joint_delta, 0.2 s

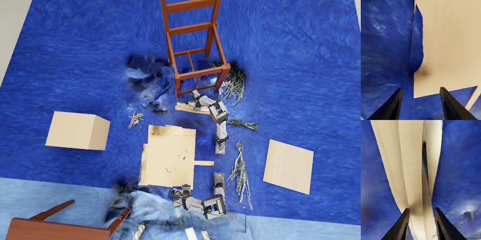R joints -55 122 71 -38 1 -47, 209 -480 35, 0 -3 -100, -14 -99 3, 42. L joints 18 106 47 -34 11 15, 258 229 40, 2 -20 -98, 6 -98 20, 64. Camera 331 -47 1403, 2 -21 -98, -100 -9 0

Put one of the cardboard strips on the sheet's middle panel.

R501524500503488501499 L500500500500500500499
